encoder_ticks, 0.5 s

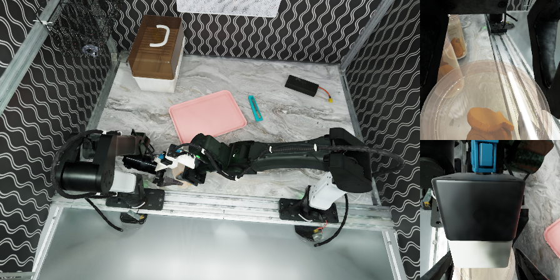R joints 81 95 60 -9 -3 -2, 84 141 133, 9 72 -69, 99 -14 -1, 65. L joints 5 75 14 -47 70 109, 84 146 73, -11 -93 -34, -99 12 -1, 64. Camera -199 42 856, 48 2 -88, 7 -100 2
2973,3129,2732,1941,2019,2022,65,2103,2898,2211,1517,2842,3289,64

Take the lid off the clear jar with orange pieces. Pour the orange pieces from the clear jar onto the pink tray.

2972,3079,2750,1870,2021,2017,52,2103,2899,2211,1513,2842,3289,47
